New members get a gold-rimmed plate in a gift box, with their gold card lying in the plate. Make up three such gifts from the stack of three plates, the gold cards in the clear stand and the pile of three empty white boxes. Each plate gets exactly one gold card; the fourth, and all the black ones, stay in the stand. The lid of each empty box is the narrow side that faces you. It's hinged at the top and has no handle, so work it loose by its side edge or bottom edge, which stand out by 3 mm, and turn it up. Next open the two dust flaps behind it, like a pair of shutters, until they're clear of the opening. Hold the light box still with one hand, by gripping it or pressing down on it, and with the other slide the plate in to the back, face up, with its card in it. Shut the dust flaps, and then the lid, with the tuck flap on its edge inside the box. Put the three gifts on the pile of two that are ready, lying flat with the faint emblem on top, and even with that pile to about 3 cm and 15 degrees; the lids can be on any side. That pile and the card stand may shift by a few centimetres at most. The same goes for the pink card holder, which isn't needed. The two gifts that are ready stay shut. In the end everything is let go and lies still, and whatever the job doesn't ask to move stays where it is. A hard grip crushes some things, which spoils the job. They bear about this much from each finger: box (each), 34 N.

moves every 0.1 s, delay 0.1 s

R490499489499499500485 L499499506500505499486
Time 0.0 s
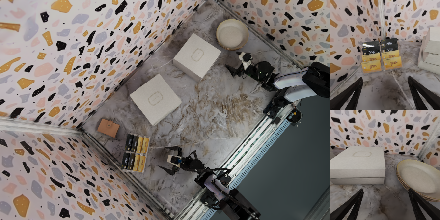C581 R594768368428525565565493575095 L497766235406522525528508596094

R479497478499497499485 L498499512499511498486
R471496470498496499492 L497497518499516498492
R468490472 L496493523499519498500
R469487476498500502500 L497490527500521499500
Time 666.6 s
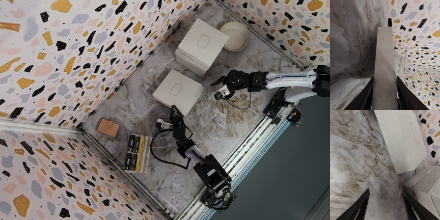C581 R569775323433574495456466583069 L514773300483527595486404524044

R492496502476505523500 L502497500502500513500
R492494502476505523500 L502498500502499512500
R492493503478505523500 L502498500502499512500
R490491501483503519500 L502498501502500510500
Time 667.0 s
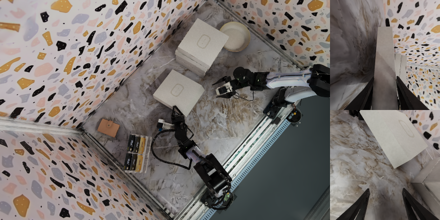C581 R572779325422561487469480593069 L515773299481525595493403524044

R490493501485501516500 L501497501501500510500
R491491502487501515500 L501498501501500509500
R494495503488501514500 L501498500501500508500
R497497502489501513500 L500498500501499508500
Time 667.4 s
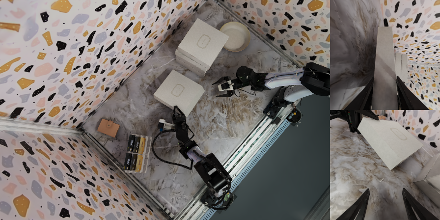C581 R572780325416551483475490596069 L516773299480524595498403524044

R495495501492500511500 L500498500501499507500
R493491501495499509500 L501499500501499508500
R492489501498498508500 L502499499501499509500
R494492501499498506500 L502500498501499511500
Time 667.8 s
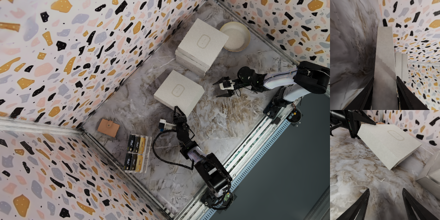C581 R572780325413545482477495597069 L517773299479523595502403524044

R495495502499498505500 L502500498501499511500
R496497502499498504500 L501500499501500510500
R497498501 L500499500501500507500
R497497500 L500499501501500506500
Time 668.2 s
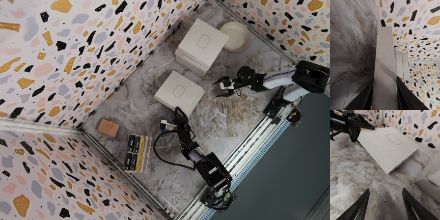C581 R571780326412542480476495597069 L517773298478522595508403524044

R498497500 L500499501501499505500
R499499501 L500499501501499504500
L499499501501499503500
L498499501
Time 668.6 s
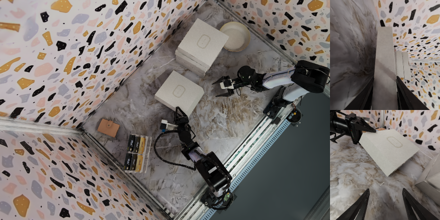C581 R571779325411541479475495597069 L518773298477521595510404524044

L498498501
L499498500
L499498500
hold
